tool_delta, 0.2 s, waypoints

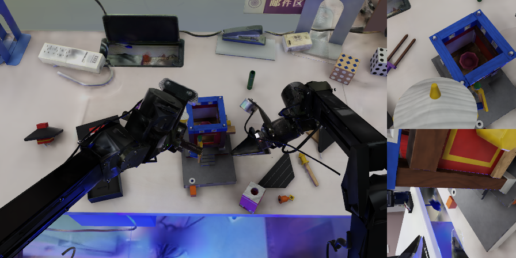R 91 758 355, -86 45 -25, 35 87 36, 24. L -50 649 365, 24 75 61, 89 9 -45, 6. Camera 862, -1 88 48, 100 1 0

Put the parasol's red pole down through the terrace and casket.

R500500500500500500499 L520518489502525499494
